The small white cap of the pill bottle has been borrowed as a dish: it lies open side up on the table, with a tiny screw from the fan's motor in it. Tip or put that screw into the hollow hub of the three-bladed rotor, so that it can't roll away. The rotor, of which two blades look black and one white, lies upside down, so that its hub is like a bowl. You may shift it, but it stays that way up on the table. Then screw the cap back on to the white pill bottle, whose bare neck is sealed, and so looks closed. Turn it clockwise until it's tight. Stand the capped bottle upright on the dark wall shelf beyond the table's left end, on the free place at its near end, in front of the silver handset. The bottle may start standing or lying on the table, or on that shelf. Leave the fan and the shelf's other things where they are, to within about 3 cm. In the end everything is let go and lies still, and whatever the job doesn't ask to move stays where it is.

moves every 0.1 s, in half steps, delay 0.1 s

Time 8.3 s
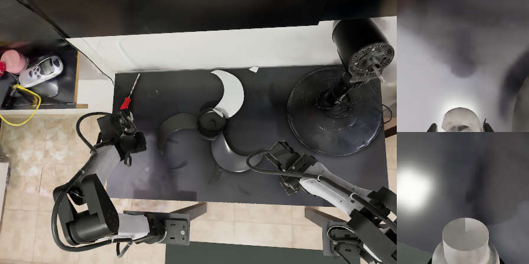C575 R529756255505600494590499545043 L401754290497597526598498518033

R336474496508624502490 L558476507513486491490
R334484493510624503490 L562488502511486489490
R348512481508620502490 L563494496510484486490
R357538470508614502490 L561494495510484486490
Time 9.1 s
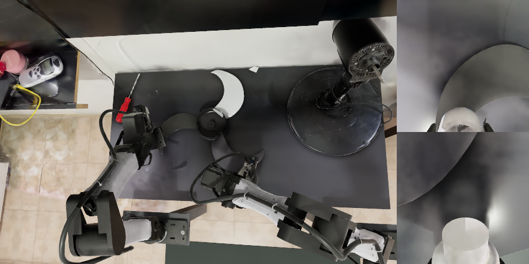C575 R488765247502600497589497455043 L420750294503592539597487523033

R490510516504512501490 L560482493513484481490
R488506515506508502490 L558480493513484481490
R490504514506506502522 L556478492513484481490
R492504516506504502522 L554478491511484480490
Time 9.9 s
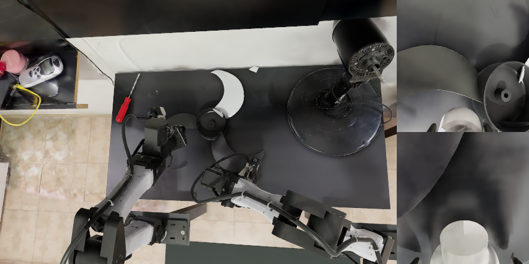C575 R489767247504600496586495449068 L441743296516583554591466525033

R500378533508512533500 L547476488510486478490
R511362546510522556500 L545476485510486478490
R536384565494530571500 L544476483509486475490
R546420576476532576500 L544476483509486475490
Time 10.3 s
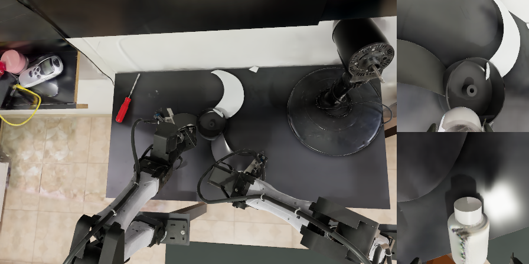C575 R490752251486599500582512444068 L450738295524577560586454524033

R512434586457520567495 L544476483507486475490
R476424585443506559495 L542476480507488475490
R434398594442496563500 L541476478505488472490
R414386608445492568500 L539476477505490472490
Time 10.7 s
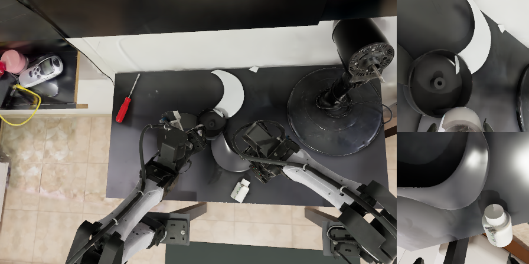C575 R495743268457589486563519425064 L460733294532569565578443523033

R421384612448496573500 L538476475503490472490
R424384616450500578500 L538476473501490471490
R426416576462500566500 L529480477500490475490
R425446534474500553500 L520486480499490479490
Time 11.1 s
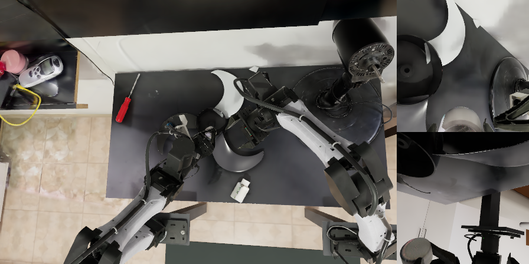C575 R484730289432566467555515418064 L468728291541562567569431521033

R450464503481498534500 L504496486499492487490
R467466493486498521500 L495500488498492493490
R480468497492498514500 L492502492499494496490
R487472503497498512500 L492502492
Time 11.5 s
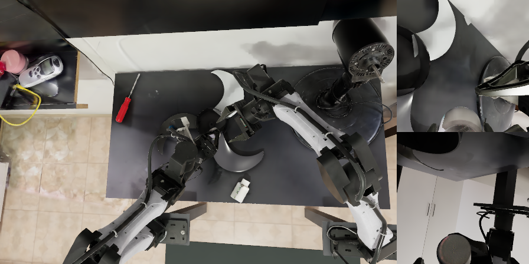C575 R478728291423552462552516416064 L471727290543559568564427523033

R489476503497498510500 L492504492
R489478503498498508500 L492504492
R492484500498498506500 L495502495
R496492499
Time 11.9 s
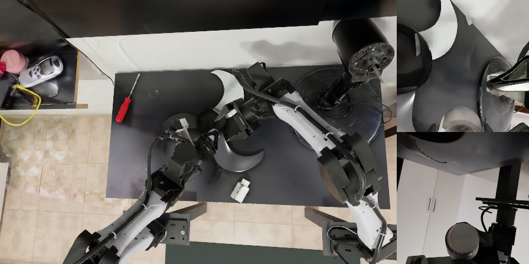C575 R477725291422549462552517416064 L470727289543559568564427524033

hold
hold
hold
hold
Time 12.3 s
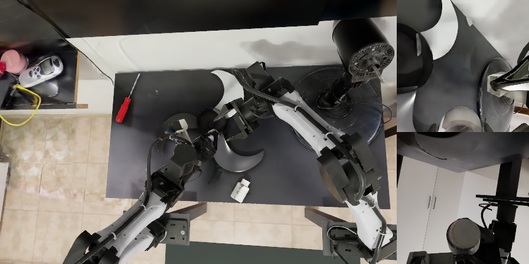C575 R476725291421548461552517416064 L470727289542559569563426524033

R485512494500500500495
R472522488500500500495
R465528483499500498495
R471534476495502495495
R484534481494504492495
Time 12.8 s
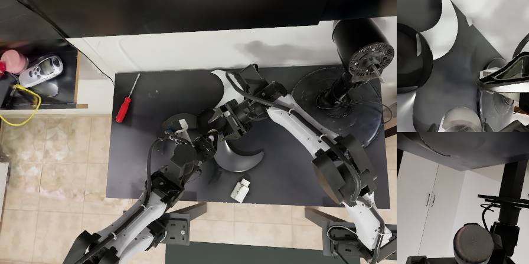C575 R471725290420547461553521418057 L470727289542559569563426524033

R496534484492504490495
R504530491492504490495
R508528494496504493495
R509526496498504493495
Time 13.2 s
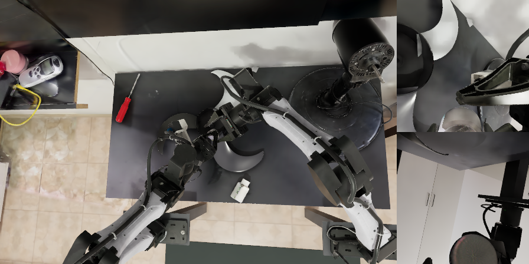C575 R468726289421546461552519417050 L470727289542559569563426524033

R509524496498502493495
R510522494498502493495
R509522496498502493495
R507520496500502494495
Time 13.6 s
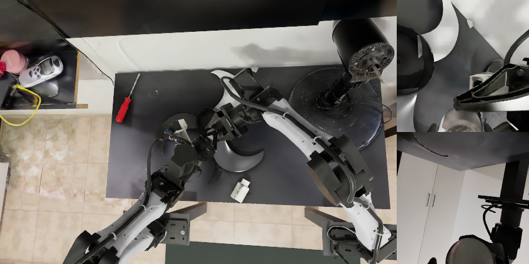C575 R468727288421546460552518417042 L469727289541559570563427524033

R506514500499502496495
R504508501501502496495
R502502501501502498495
R502500501501500498495
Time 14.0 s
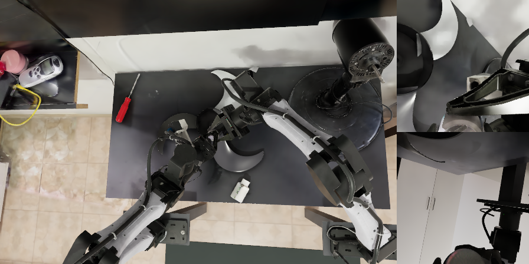C575 R469730288421548461552517416035 L470727289542559569563426524033

R502498501500500500495
R502498501500500500495
R502498501500500500495
R500498500500500500508
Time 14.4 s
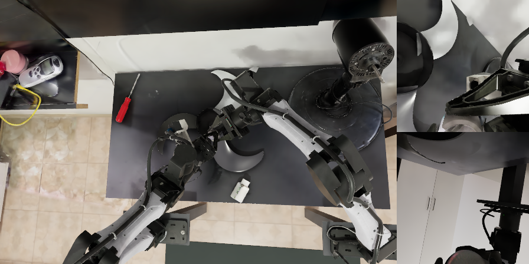C575 R469730288421548461552517416033 L470727289542559569563426524033

hold
hold
hold
L498498501500500500517
L498496501500500500517
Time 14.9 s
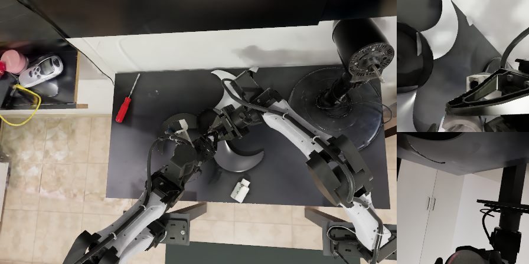C575 R469730288421548461552517416034 L470727289542559569563426524033

R501498502 L493490494500500500515
L489484489
R515510521509496504500 L473468476
R529524539517492507500 L461460469
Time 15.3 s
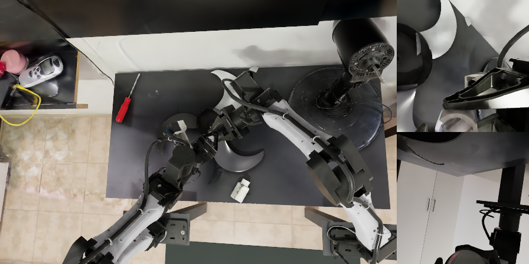C575 R469730288422549461552516416034 L469725287542559569563426524049

R508548556546478514500 L457452468502500501508
R486564575574468524500 L461456469502502501508
R469568570592458528500 L477474484
R462568565598452528500 L493484496
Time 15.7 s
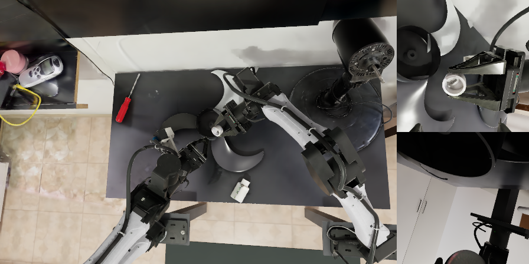C575 R470739294424552462559533426034 L462718281542559569563426525056

R469554556587458523500
R473542547573464519500
R480520530548474513500
R483504518532484511500 L499498504
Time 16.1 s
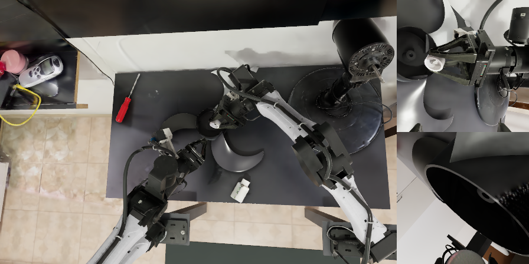C575 R468749302425558469566561456034 L461717281542558569563426524056

R487494509519490507500 L501496504
R488494505513494506500 L501496504
R489494503509494504500 L501494504
R489492503507496504500 L501496504
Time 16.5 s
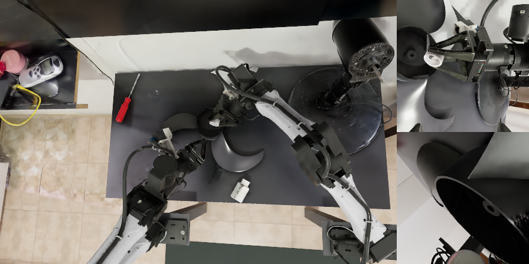C575 R467750303425559470566566464034 L461717281543559569563426523056

R489492503505496503500
R493496502
R497500503
R500504500
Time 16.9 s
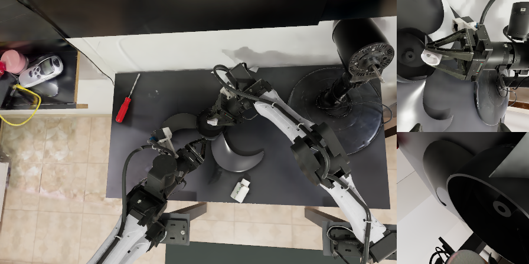C575 R466749304424559471565568467034 L461716281543558569563426523056

R501506498
hold
hold
hold
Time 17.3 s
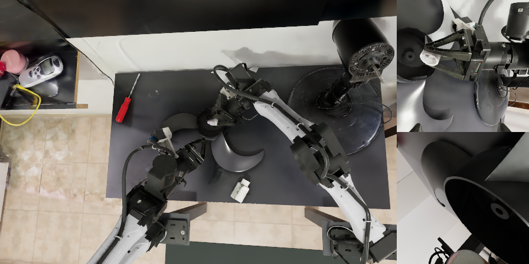C575 R466749304425559471566568467034 L461716281543558569563426523056

hold
R499502498525486507500 L506508493492504508500
R497504495551472511500 L512518487482508514500
R497510489569460512500 L521530477473516524500
R501506482578454510500 L527536468469522531500
R497486489587450515500 L533536461472530534505
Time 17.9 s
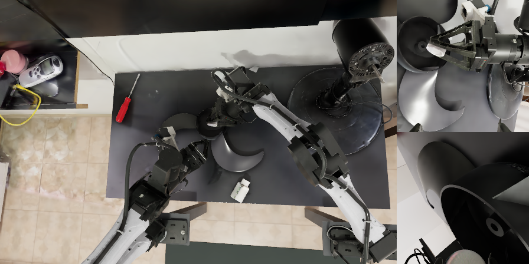C575 R465755303426561473565575491034 L462721279539571559571436530056

R497470495592450518500 L535534460474534535505
R501458498588454519500 L536534458478538536500
R505458497582458518500 L537536454480540536500
R507462496576460516500 L538536452484544535500
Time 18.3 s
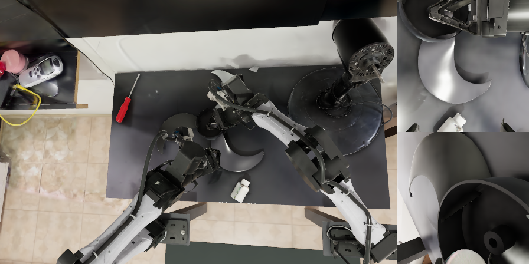C575 R464757301426564481555575537034 L469727271533587537587457525061

R510466494575462516500 L535536453489546534500
R510468492573462515500 L535538453493548533505
R509466490573462515500 L534540451493550533505
R509464490573462515500 L530542450493550533500
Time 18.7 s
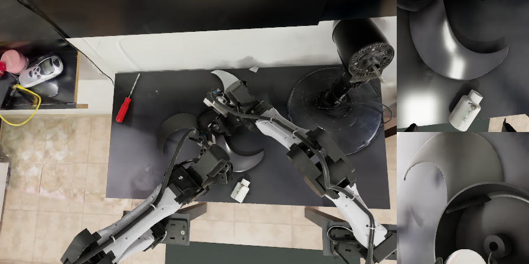C575 R465757300423563489538560571034 L476733263525595521596474504065

R507462489572462517500 L528542449495552534500
R506458493553474512500 L527542453493552533500
R505454495531484506500 L524542457489550532500
R515438498518494503500 L521544466485548533505
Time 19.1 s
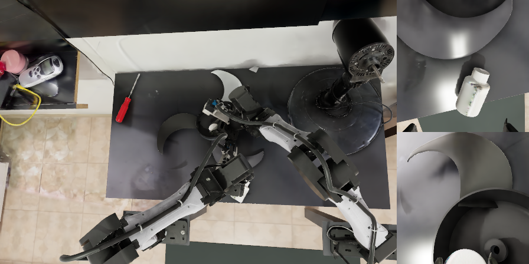C575 R465757299420560493521538590034 L482740255513599509597489478066

R527420501512498503500 L519544468479548532505
R555410504509500504500 L519544476470542529500
R578408508509500504500 L519544482462538527500
R582416509507500506500 L515536491464526519500
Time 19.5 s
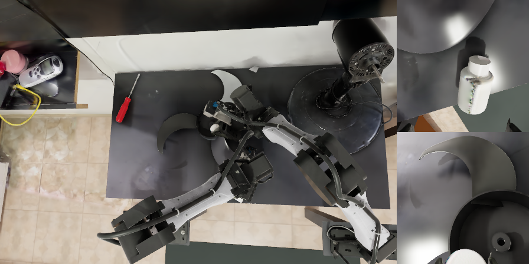C575 R469750298421561493518535592034 L486746251495600494590502457070

R572424511507500506500 L510530494468518512500
R542442499506498508500 L501516496480510505500
R521456491504496507500 L498510493487506503500
R511468489502496507500 L493504488493504502500
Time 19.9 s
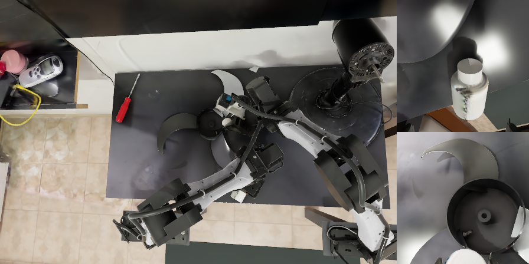C575 R478743301421561495520533593034 L489750252488598481586501449070

R511470490501498504500 L492506490495502505500
R512470493 L490506491495500505500
R510470492 L490506491497500505500
R509472496502500507500 L492506492
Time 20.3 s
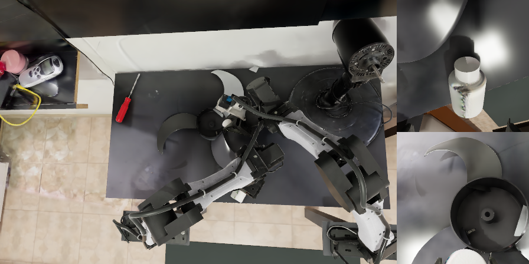C575 R478742299421561494518533593034 L489750251488597480585500448070

R506480500 L491504494
R504492501 L493504494
L493504494
L495504497
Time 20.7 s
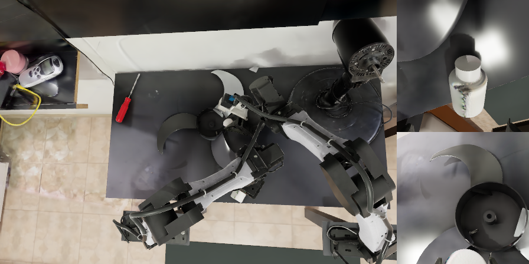C575 R479739299419559495517532593034 L489750251487597479585500448070

L495504497
L495504497
L495502497
L495502497
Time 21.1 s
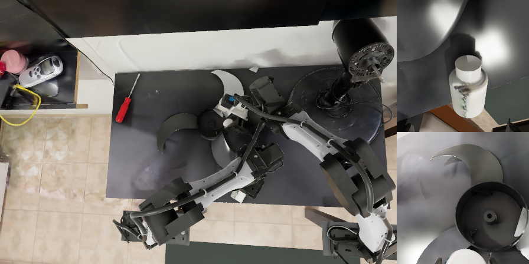C575 R479739299419559495517532593034 L489750251487597479585500448070

L497502497
hold
hold
hold
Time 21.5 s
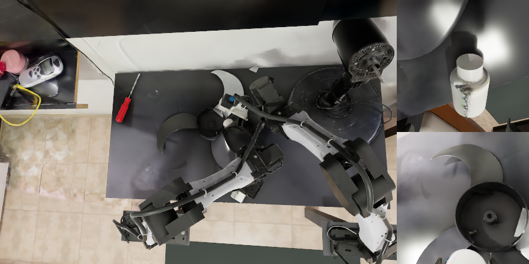C575 R479739299419559495517532593034 L488751251487597479585500448070

L502526484500496500500
L506550470500492500500
L502566469500492500500
L499566473498494499500
L498552483
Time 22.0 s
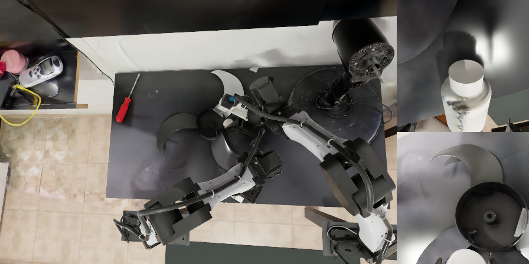C575 R479739299419559495517532593034 L487759247486597479586501449070

L499542487
L504526491499498498489
L506516493499498498489
L509508498501498498495
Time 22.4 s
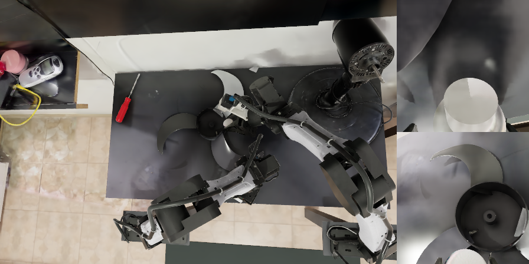C575 R479739299419559495517532593034 L486766245485596478587502450063

L509504498
L511502499
L510502501
L510502501
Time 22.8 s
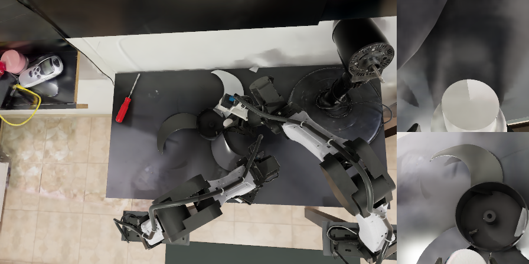C575 R479739299419559495517532593034 L486766244485596478587502451060

L508502502
L506500500
L504500501
hold
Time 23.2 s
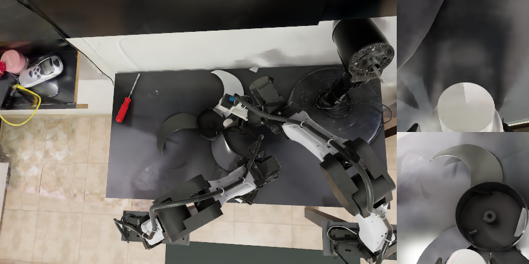C575 R479739299419559495517532593034 L486766245486597478587501451060

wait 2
L502500501501500498460
L502500501501500498460
L500498500500500500460
L498498499500500500460
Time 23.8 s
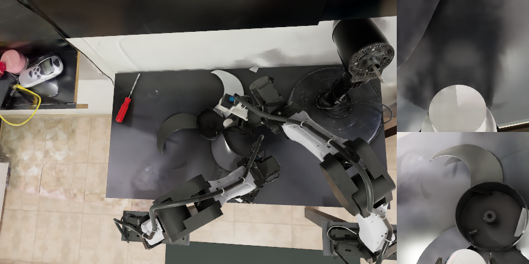C575 R479739299419559495517532593034 L487766245487597478587501451043

L498498499500500500460
R509472498510492494500 L503466503499508496490
R515444498521484491500 L507432504498514491490
R523400500537472491500 L525394515497538470490
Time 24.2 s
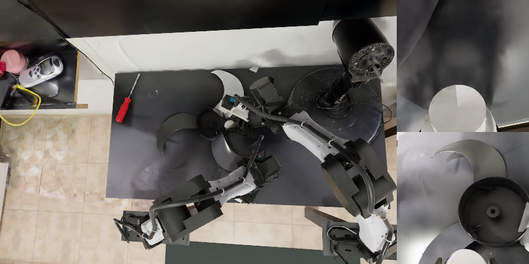C575 R481739297421561492517534592034 L486766244485596477587502450043

R525364509555462494500 L553366528500560446490
R532350504563456498500 L563370537503578433490
R538354498563454498500 L555386535506588429490
R543370485559454497500 L544400528510594432490
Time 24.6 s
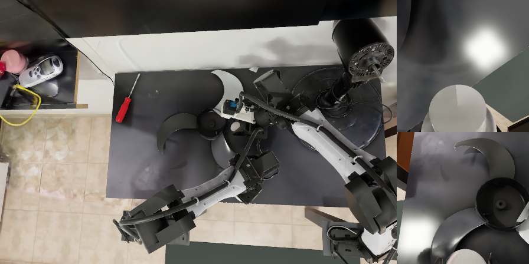C575 R487720292427568488502520598034 L491749246500598478569484430043

R547380477557454496500 L541402525515596434490
R529420491544466499500 L530426518513570452490
R510454511532478502500 L522450512511544468490
R502488517518488501500 L516468508505524481490
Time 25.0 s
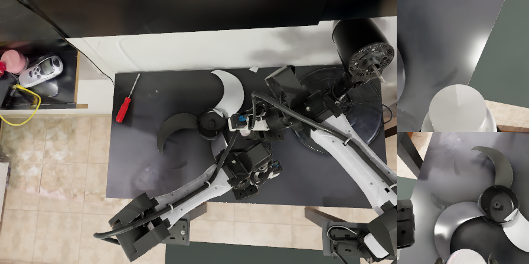C575 R494702287430571488483499599034 L494739249517596478532473409043

R502502515511494499500 L514472510504512485490
R500502515507496498500 L513472512506508487490
R499500512 L511472511505504489490
R497500512 L512474509504502491490
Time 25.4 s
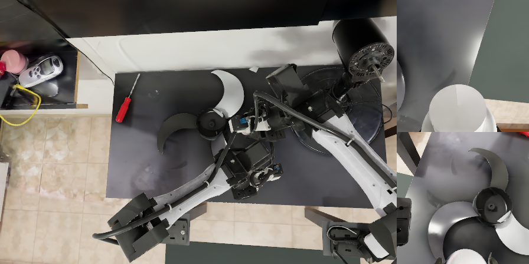C575 R494701288431571490480494598034 L495738249519595477525472407043

R497508510 L510480509504502493490
R498514506 L505490503
R499514502
R500508500
